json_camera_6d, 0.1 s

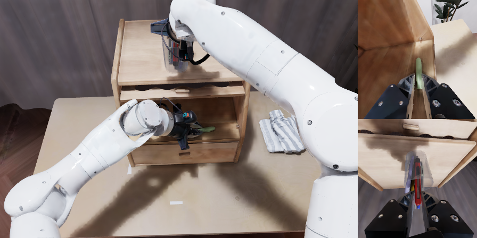R -5 -231 766, -11 -13 99, -99 6 -11, 13. L 65 38 961, 68 15 71, 17 92 -35, 11. Camera 983, -3 -58 -81
{"right": {"position": [-0.005, -0.231, 0.766], "rotation": [0.046, 0.990, 0.131, -0.993, 0.060, -0.105], "gripper": 0.013}, "left": {"position": [0.065, 0.038, 0.961], "rotation": [0.711, -0.358, -0.605, 0.165, 0.922, -0.351], "gripper": 0.011}}

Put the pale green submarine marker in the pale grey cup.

{"right": {"position": [-0.005, -0.232, 0.768], "rotation": [0.035, 0.992, 0.124, -0.993, 0.048, -0.109], "gripper": 0.026}, "left": {"position": [0.065, 0.038, 0.961], "rotation": [0.711, -0.358, -0.605, 0.165, 0.922, -0.351], "gripper": 0.002}}
